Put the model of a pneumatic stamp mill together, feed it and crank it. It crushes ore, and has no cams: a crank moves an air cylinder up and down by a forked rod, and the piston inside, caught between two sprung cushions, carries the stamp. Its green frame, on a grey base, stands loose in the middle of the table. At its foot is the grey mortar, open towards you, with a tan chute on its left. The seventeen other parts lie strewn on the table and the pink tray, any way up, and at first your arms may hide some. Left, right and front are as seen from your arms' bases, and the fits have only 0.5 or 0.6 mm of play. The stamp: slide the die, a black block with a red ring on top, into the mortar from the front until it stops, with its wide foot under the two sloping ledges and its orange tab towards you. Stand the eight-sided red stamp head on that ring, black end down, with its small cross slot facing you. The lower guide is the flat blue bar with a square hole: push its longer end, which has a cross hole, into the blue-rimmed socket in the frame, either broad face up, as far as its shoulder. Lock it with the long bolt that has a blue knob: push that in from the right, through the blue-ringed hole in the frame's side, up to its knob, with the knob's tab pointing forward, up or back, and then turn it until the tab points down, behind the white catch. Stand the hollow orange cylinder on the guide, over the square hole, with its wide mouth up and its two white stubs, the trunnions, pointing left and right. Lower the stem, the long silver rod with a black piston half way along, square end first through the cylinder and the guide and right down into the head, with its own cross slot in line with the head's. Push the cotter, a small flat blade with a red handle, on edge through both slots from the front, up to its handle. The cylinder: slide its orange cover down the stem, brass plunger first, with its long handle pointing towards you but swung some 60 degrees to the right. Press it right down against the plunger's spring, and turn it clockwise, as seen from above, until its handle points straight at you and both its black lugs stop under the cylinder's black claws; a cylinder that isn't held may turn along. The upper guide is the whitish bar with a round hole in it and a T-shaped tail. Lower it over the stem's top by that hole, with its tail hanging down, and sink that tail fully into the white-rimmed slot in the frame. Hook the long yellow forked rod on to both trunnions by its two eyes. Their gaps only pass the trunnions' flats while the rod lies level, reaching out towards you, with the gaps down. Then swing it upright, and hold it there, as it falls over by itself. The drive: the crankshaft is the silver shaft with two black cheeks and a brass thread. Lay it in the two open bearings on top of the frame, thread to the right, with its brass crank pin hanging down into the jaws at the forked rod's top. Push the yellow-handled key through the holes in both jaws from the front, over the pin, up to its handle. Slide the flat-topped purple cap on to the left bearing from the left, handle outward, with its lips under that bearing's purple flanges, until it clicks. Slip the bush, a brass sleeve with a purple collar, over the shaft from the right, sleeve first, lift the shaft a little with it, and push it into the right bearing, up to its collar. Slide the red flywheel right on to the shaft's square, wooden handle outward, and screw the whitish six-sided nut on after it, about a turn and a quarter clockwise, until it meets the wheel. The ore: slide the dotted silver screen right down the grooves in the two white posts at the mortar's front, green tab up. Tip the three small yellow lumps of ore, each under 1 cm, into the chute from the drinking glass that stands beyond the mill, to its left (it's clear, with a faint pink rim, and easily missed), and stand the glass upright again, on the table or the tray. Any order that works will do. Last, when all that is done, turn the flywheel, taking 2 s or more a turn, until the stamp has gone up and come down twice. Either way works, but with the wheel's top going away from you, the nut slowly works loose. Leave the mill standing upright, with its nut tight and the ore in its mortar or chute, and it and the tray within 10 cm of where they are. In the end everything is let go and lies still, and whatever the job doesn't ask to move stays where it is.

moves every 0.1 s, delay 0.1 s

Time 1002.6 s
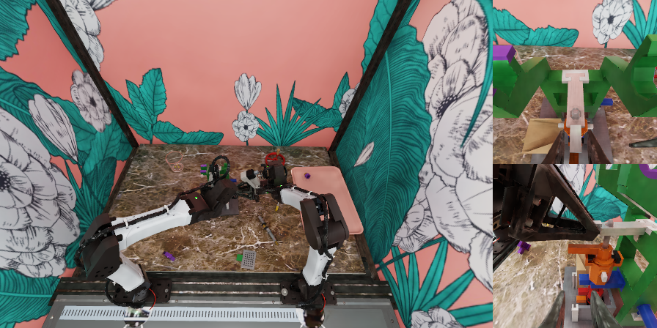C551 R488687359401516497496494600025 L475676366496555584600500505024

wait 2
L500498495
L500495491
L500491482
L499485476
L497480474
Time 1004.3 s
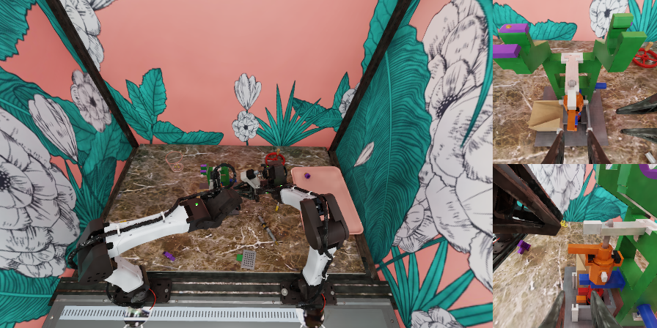C551 R488687359401516497496494600025 L477674356496557582600500505024

L496485498503499499500
L495485498503499499500
L495485498503499499500
L495485498503499499500
L495485498503499499500
L495485498503499499500
L496487498
L498491499
L499496500
hold
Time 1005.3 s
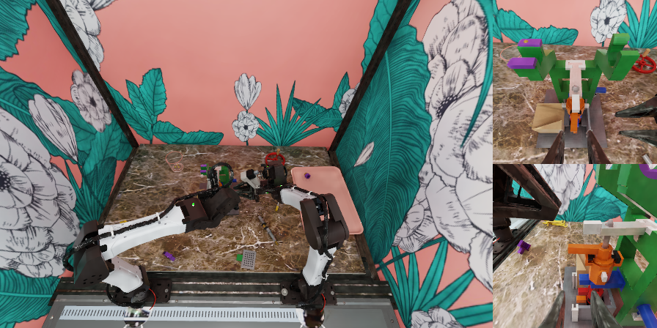C551 R488687359401516497496494600025 L476670355496555583600499505024

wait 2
R507502497496504497500 L493507498496500503508
R514505495493507495500 L487513496493500504508
R521504493491511493500 L474519491489499507505
R526501493492514492500 L466523486486499509500
R526499496493514493500 L463526484484499510500
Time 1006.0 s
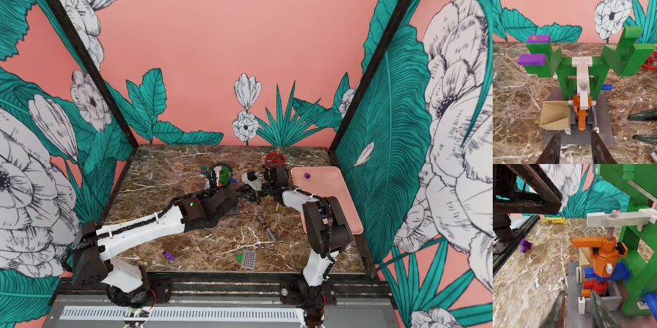C551 R491688357402520501501499600025 L472671354493557582600503507031

R528500497492515492500 L460531480481499511500
R529503496491516491500 L458533478479499512500
R529505495490516491500 L459532478479499512500
R530505494490517491500 L458532477479499512500
R531505494490517491500 L458533476478499512500
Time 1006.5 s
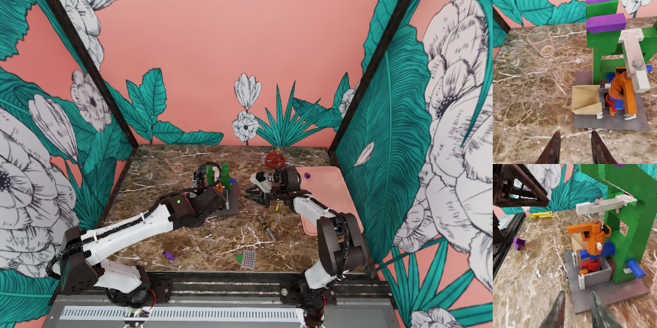C551 R500685355406529516518504598025 L458675351483568571598515510032

R530506495490516491500 L460533476479499512500
R530505495490517491500 L459532476478500512500
R531506493490517490500 L458532475477500512500
R530507492490516491500 L460530476478500512500
R531501495491517491500 L459530474477500512500
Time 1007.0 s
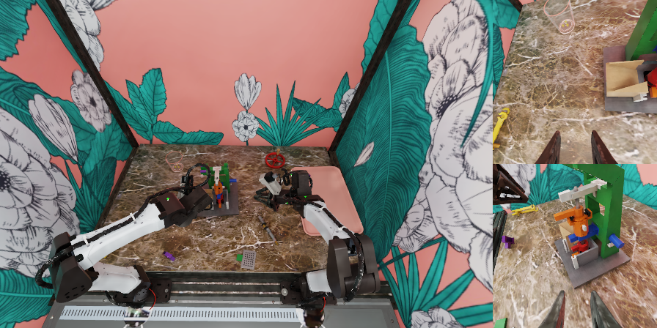C551 R509684354413539531537509592025 L443682346471577557595528510032

R532496498493517491500 L459530473477500512500
R530493500494517492500 L460529474478499511500
R531489500495517492500 L460528474478499511500
R532485501496517491500 L459528474477499511500
R530484502497516492500 L463526475478500510500
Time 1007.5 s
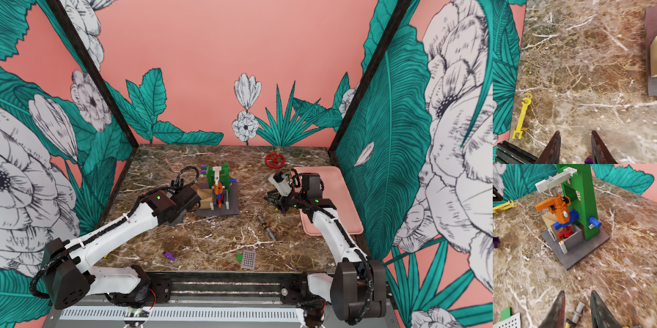C551 R519682353425549544555510583025 L428688342459581542591541509032

R530487500496516492500 L461524475479500511500
R530492497494516492500 L460521476479500512500
R530495496494516492500 L459520477480500513500
R532494495494517492500 L457521478480500513500
R534493495494518491500 L456522479480500514500
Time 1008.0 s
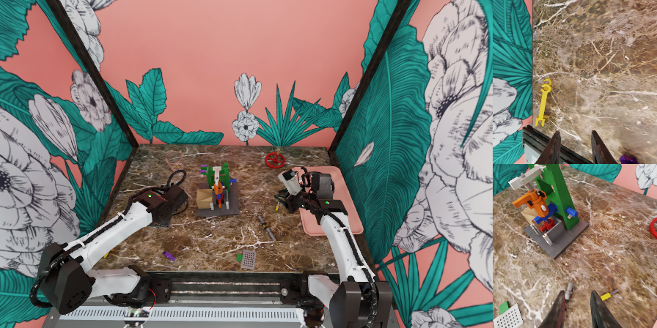C551 R529678352438558553569508572025 L413694337448581525585553504032

R532493496494516492500 L460520482482500513500
R532493496494517492500 L462520483482500513500
R534494494494518492500 L462522483480500513500
R532494494494517492500 L464522482480500512500
R536491493494518491500 L463523481479500512500
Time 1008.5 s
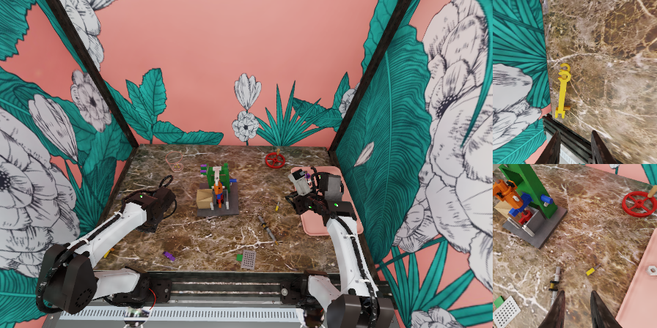C551 R539677351455567558582506557025 L398701332436576509577564498032

R538491493494519490500 L463522481479500511500
R532493494495516492500 L470518483483500509500
R531496493494516492500 L474517485485501507500
R530498493493516492500 L478517487487501506500
R528497495494515493500 L481517488488501505500
